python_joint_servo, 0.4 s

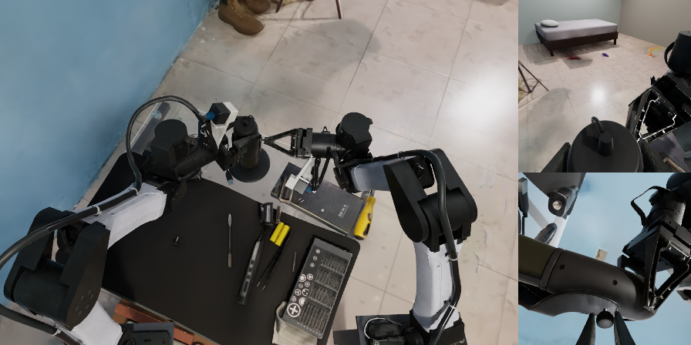R joints 17 130 64 64 -66 -115, 423 -20 127, 12 99 1, -41 4 91, 15. L joints -23 105 55 37 32 6, 431 35 172, 56 -80 -20, -82 -58 3, 55. Camera 19 8 862, 41 0 -91, -3 -100 -1
right.servo_j([0.293, 2.264, 1.124, 1.121, -1.155, -2.012])
right.gripper.move(0.015)
left.servo_j([-0.393, 1.837, 0.952, 0.645, 0.560, 0.103])
left.gripper.move(0.055)

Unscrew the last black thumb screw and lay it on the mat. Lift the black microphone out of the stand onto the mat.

right.servo_j([0.247, 2.226, 1.065, 1.128, -1.182, -2.008])
right.gripper.move(0.000)
left.servo_j([-0.387, 1.836, 0.954, 0.638, 0.571, 0.105])
left.gripper.move(0.014)
